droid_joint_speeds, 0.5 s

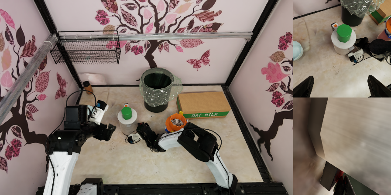R joints 56 129 69 25 33 -85, 376 88 34, 83 27 -48, 36 39 85, 0. L joints -2 53 69 -64 16 17, 235 248 290, 63 -30 -72, -42 -91 1, 91. Camera -132 62 905, 65 0 -76, -2 -100 -1

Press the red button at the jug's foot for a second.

[0.00, 0.00, 0.00, -0.01, 0.01, 0.00, 1.00, 0.00, 0.00, 0.00, 0.00, 0.00, 0.00, 0.01]
